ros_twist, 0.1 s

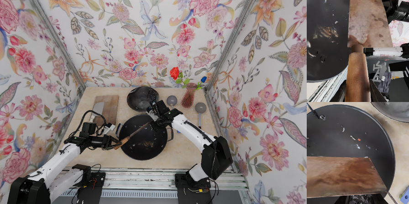R 281 -83 147, 27 35 -90, 70 -71 -6, 30. L 152 118 158, 1 -96 -27, -14 -27 95, 33. Camera -124 -72 875, 64 0 -77, 1 -100 1

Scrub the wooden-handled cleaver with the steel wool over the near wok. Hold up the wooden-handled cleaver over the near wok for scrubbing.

right_twist: {linear: {x: -0.016, y: -0.045, z: -0.013}, angular: {x: 0.00, y: 0.03, z: -0.02}}
right_gripper: {position: 0.000}
left_twist: {linear: {x: -0.004, y: -0.015, z: -0.007}, angular: {x: 0.03, y: 0.06, z: -0.02}}
left_gripper: {position: 0.000}
